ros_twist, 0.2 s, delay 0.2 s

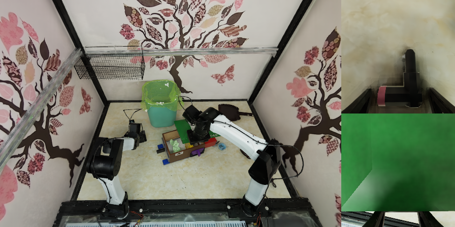R 283 -64 177, 14 8 -99, 23 -97 -4, 46. L 417 291 16, 63 15 -76, 22 -97 -1, 82. Camera -124 62 889, 64 0 -76, -2 -100 -1

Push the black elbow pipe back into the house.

right_twist: {linear: {x: -0.077, y: 0.104, z: -0.010}, angular: {x: -0.08, y: -0.34, z: 0.23}}
right_gripper: {position: 0.000}
left_twist: {linear: {x: 0.000, y: 0.000, z: 0.000}, angular: {x: 0.00, y: 0.00, z: 0.00}}
left_gripper: {position: 0.082}
